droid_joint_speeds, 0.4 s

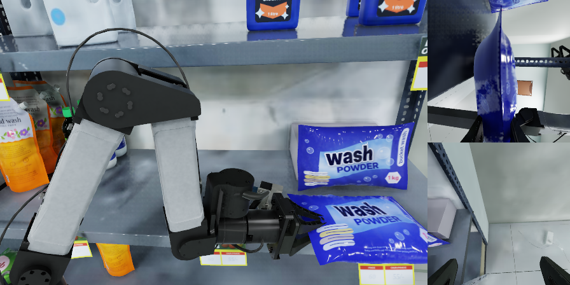R joints -65 92 95 -59 -49 -48, 271 -597 318, 84 -2 -54, -3 -100 -1, 92. L joints -66 123 33 80 9 -86, 165 -121 67, 25 -95 -17, 0 -17 98, 27. Camera -242 -2 440, 88 14 -45, 13 -99 -6

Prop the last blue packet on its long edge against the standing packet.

[0.00, 0.00, 0.00, 0.00, 0.00, 0.00, 0.00, 0.17, 0.09, 0.20, 0.04, 0.15, 0.65, 1.00]
